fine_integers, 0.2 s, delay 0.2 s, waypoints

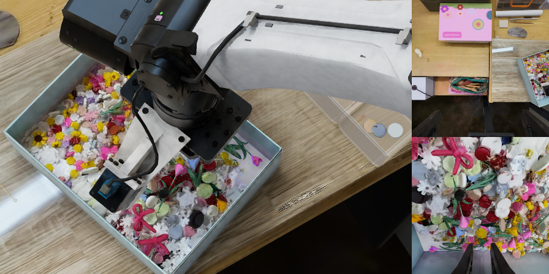R 307 -42 39, 5 0 -100, 93 36 5, 22. L 273 278 312, 46 2 -89, 2 -100 -1, 95. Camera 58 74 844, 27 -15 -95, -50 -87 0
30746,-4225,3938,17489,25579,539,2241,27307,27818,31249,-30409,-277,-7407,9460

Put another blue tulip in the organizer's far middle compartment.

30845,-4051,3738,17537,25573,685,2282,27300,27818,31259,-30411,-279,-7410,9460
